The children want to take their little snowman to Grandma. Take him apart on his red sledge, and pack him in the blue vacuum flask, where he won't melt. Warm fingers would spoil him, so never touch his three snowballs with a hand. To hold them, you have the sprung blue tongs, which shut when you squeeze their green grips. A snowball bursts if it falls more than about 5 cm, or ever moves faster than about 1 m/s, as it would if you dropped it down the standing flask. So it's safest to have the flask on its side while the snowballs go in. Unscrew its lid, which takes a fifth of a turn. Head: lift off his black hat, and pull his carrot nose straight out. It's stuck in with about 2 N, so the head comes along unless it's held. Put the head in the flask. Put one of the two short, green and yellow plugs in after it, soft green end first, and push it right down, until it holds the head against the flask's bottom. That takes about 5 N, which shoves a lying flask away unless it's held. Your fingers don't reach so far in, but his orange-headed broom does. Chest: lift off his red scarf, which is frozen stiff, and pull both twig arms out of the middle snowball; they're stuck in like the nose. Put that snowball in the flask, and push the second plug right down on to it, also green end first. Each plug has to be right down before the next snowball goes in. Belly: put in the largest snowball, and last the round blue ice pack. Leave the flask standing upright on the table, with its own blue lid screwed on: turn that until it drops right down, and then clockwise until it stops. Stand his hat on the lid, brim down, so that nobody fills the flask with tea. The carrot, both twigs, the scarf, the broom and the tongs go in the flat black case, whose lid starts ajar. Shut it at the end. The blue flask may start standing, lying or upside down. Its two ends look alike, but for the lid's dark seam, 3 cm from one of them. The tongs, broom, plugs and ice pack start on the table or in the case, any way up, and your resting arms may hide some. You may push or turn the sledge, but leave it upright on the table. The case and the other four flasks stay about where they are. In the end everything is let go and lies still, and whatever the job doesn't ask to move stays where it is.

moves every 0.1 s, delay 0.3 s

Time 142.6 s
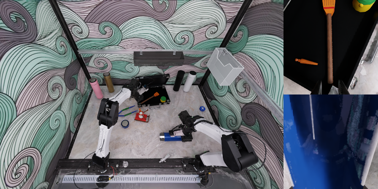C550 R574715327504600504500496600064 L501700407545583532556502417023

L490518495492497504500
L491515495493497504500
L490515494493497504500
L491515493493497504500
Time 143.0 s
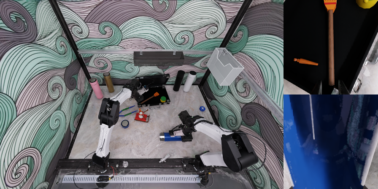C550 R574715327504600504500496600064 L500702407544584532557502418023

L491515493493497504500
L492513493493497503500
L494510495494498502500
L496505496497499501500
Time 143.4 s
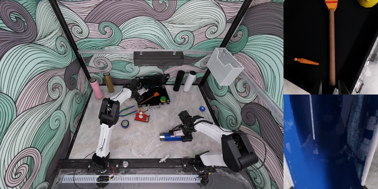C550 R574715327504600504500496600064 L499703407542585531557501418023

L499501498
hold
hold
hold
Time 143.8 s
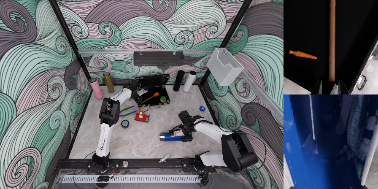C550 R574715327504600504500496600064 L498706406540587528559498419023

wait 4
L501497500
L501496501
L502496501
L501496501
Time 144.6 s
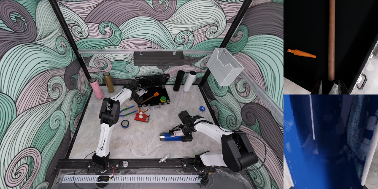C550 R574715327504600504500496600064 L497707405540588527559498419023

L501496501
L501496501
L501497501
L501497501
L506504502500501500500
L510511503500502500500
L510512503
L511517505
L510522506
L508525506
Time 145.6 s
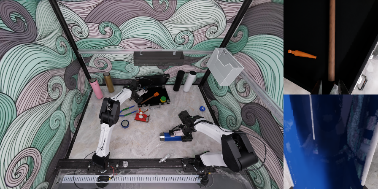C550 R574715327504600504500496600064 L498706406540587528559499419023

L507525506499501501500
L506519505
L506517505
L506518505
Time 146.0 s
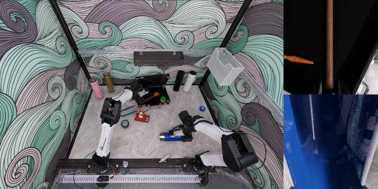C550 R574715327504600504500496600064 L500710406540587527558499418023

L506521505
L505522505
L504519504
L503515504
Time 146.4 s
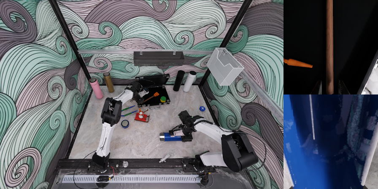C550 R574715327504600504500496600064 L501711407541587528557499418023

L503512504
L503511504
L503512503
L503512503
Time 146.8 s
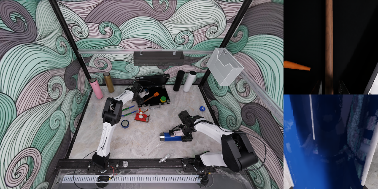C550 R574715327504600504500496600064 L501713407541587528557499418023

L502511501
L501508500
L500503500
hold
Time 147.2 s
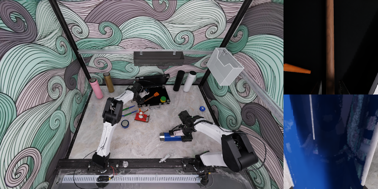C550 R574715327504600504500496600064 L502715408541587527557499418023

hold
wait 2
L500499500500500500476
L500499500500500500476
L500499500500500500490
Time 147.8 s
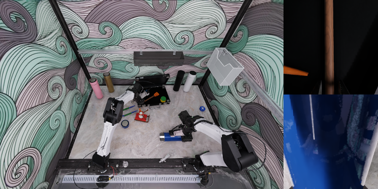C550 R574715327504600504500496600064 L502716408540588527557499418023

L500499500499500499490
L500499500499500499490
L500498500497500501490
L500499500493500502490
L500491500494500502490
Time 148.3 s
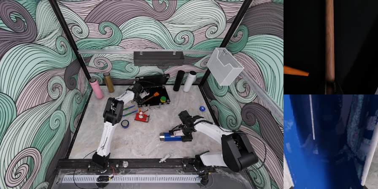C550 R574715327504600504500496600064 L502716409540587528557499418011

L498484497494500502490
L496471491496500501490
L497460492499501500490
L491464488504504497490
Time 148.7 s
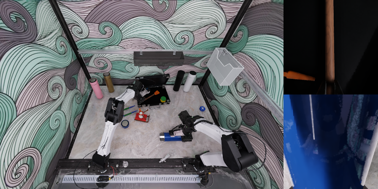C550 R574715327504600504500496600064 L503712411540588526557498418011

L487463485511506495490
L487460477515508494490
L489455478518508493490
L493452482521508493490
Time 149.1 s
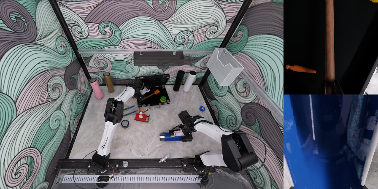C550 R574715327504600504500496600064 L501707407539589524556497417011

L495454481521508493490
L494457478520509493490
L493459476519510493490
L491461473518511494490
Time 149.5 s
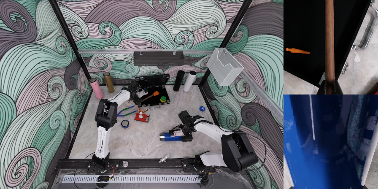C550 R574715327504600504500496600064 L497699397543584532551506414011

L489463471517511494490
L489468469515511495490
L489472466513511496490
L489478464510511497490
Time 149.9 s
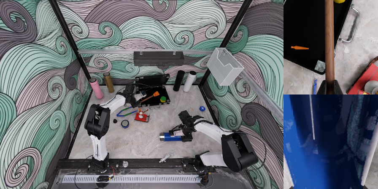C550 R574715327504600504500496600064 L494691388548578539545516412011

L488483461508511498490
L488489460505511499490
L487495458503511500490
L487500456500511501490
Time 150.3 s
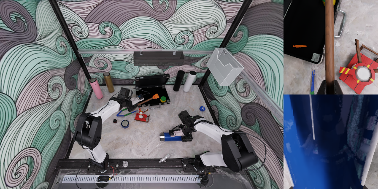C550 R574715327504600504500496600064 L489686377553575541537522410011

L486504453498511502490
L486506452497511503490
L486507451496511503490
L485508450495510503490
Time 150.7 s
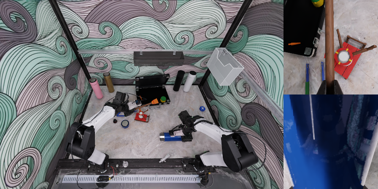C550 R574715327504600504500496600064 L485685366554575537529525408011

L485509449495510503490
L485511448494510503490
L486511448494510503490
L486512448493510503490
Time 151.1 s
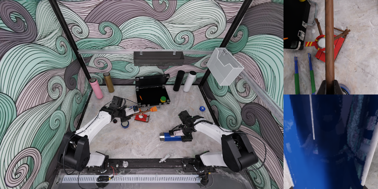C550 R574715327504600504500496600064 L481687353553579531521523405011

L486514448493510503490
L487520450491510504490
L488526452489510505490
L491535459486509506490
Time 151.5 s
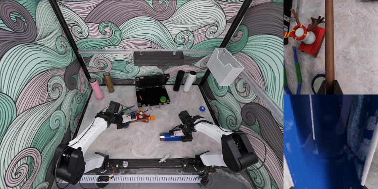C550 R574715327504600504500496600064 L477689341552582524513520403011

L493538467485507507490
L495531476488505506490
L498527481490503505490
L500524484492502505490
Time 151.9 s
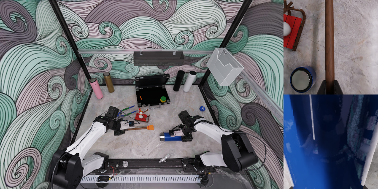C550 R574715327504600504500496600064 L474697331548587512505510401011

L501524486493502504490
L500521488494501504490
L502515491496500502490
L504511493
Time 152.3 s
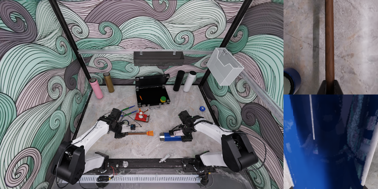C550 R574715327504600504500496600064 L474704327543590502501502400011

L505510493
L505510492
L505510492
L505510492
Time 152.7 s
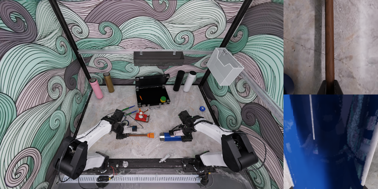C550 R574715327504600504500496600064 L476706327542591500500500400011

L502509493
L499507493
L497506493
L497506492
